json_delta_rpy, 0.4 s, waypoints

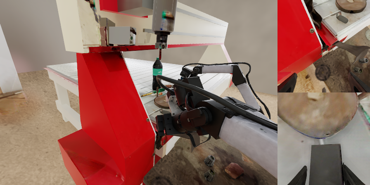R 476 -257 214, 19 65 -74, 96 -27 0, 57. L 269 263 313, 62 -44 -65, -58 -82 0, 88. Camera 74 638 605, 64 -68 -37, -73 -69 0

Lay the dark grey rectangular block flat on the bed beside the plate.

{"right": {"position": {"x": -2.3, "y": 1.2, "z": 0.9}, "rotation": {"roll": 0.8, "pitch": 0.0, "yaw": 0.9}, "grip": 0.54}, "left": {"position": {"x": 0.0, "y": -0.2, "z": 0.2}, "grip": 0.97}}
